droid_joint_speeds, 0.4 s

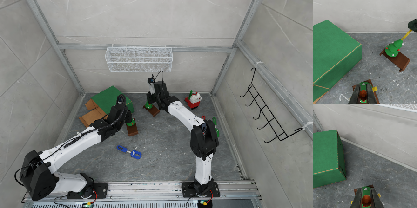R joints 29 111 97 -15 -1 1, 507 -20 239, 76 43 -49, 49 -87 -2, 11. L joints -38 79 62 -18 -28 -21, 366 116 233, 86 -9 -51, -7 -100 5, 11. Camera -124 -42 876, 65 -2 -76, -1 -100 2

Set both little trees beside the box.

[0.06, 0.11, 0.15, -0.03, 0.00, 0.00, 1.00, -0.01, 0.01, 0.00, 0.00, -0.01, 0.01, 1.00]
